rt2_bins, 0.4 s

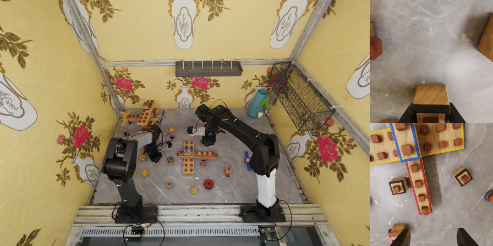R 334 -56 168, 10 6 -99, 98 -20 8, 47. L 301 250 26, 0 1 -100, -84 -54 0, 31. Camera -141 58 882, 65 1 -76, 0 -100 -2

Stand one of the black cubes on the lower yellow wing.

0 128 128 128 128 128 128 119 128 127 128 128 128 128 255
